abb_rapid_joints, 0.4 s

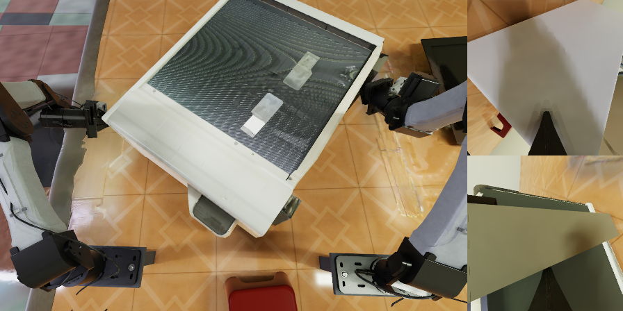R joints -17 144 69 42 -27 64, 540 -393 263, 84 22 -49, -43 -28 -86, 0. L joints 31 167 119 -77 60 8, 412 388 240, 20 -89 -40, 59 -22 78, 0. Camera 54 0 887, 36 2 -93, 3 -100 -1
T_ROB_R: MoveAbsJ [-16.8,144.0,68.7,42.3,-27.0,64.0], vmax, fine, tool0;
T_ROB_R: g_MoveTo 0.0;
T_ROB_L: MoveAbsJ [31.2,167.1,118.8,-77.3,60.4,7.8], vmax, fine, tool0;
T_ROB_L: g_MoveTo 0.0;

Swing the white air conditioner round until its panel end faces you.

T_ROB_R: MoveAbsJ [-17.6,144.0,70.8,39.4,-27.6,67.2], vmax, fine, tool0;
T_ROB_L: MoveAbsJ [29.3,159.7,106.3,-64.4,58.6,2.7], vmax, fine, tool0;
